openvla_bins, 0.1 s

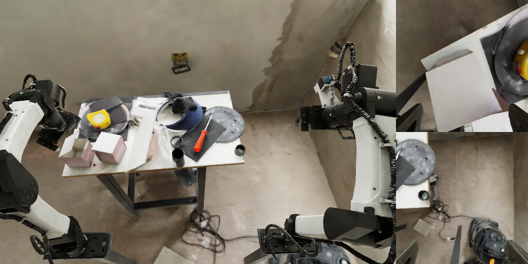R 354 -31 697, -4 10 99, 100 -2 4, 94. L -482 19 831, -19 42 89, 39 -80 46, 94. Camera 863, 1 -56 -83

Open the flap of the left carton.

128 128 128 128 128 128 255 130 127 128 126 129 141 255
